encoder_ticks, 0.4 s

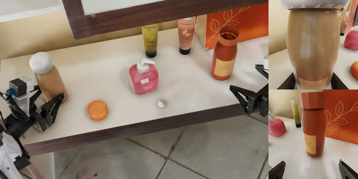R joints -48 111 26 49 -71 -32, 320 -296 58, 88 44 -18, 44 -89 -4, 91. L joints 22 134 45 78 71 9, 428 181 39, 66 -75 -7, -75 -66 3, 58. Camera -114 33 759, 56 -7 -82, -22 -97 -7
1497,3312,2347,2601,1235,1688,91,2297,3578,2559,2934,2851,2156,58

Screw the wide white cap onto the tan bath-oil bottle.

1492,3317,2364,2602,1215,1676,92,2296,3579,2560,2935,2850,2156,18
